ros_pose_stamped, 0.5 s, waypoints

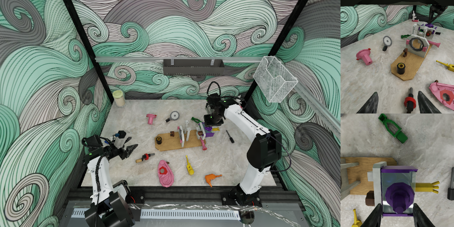R 378 -170 155, 24 7 -97, 16 -99 -3, 44. L 231 273 193, 65 -67 -36, -71 -70 1, 58. Camera -132 66 861, 65 1 -76, 1 -100 0
right_pose: {position: {x: 0.3784, y: -0.1704, z: 0.1547}, orientation: {x: -0.989, y: -0.080, z: -0.124, w: 0.023}}
right_gripper: {position: 0.0439}
left_pose: {position: {x: 0.2310, y: 0.2729, z: 0.1935}, orientation: {x: 0.761, y: -0.316, z: 0.521, w: 0.220}}
left_gripper: {position: 0.0582}

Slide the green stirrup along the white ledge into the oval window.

right_pose: {position: {x: 0.4116, y: -0.1604, z: 0.1943}, orientation: {x: -0.964, y: -0.225, z: -0.141, w: 0.030}}
right_gripper: {position: 0.0445}
left_pose: {position: {x: 0.2310, y: 0.2729, z: 0.1936}, orientation: {x: 0.761, y: -0.317, z: 0.522, w: 0.221}}
left_gripper: {position: 0.0589}
